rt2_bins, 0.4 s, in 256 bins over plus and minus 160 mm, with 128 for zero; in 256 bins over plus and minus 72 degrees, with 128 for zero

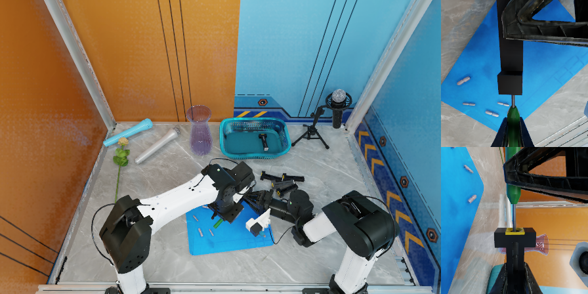R 297 -37 110, 43 90 -10, 7 8 99, 16. L 231 32 116, 10 -9 -99, -67 -75 0, 11. Camera -132 55 900, 64 0 -77, 0 -100 1

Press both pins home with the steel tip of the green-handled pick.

0 159 98 129 130 133 108 255 113 142 121 137 136 128 255
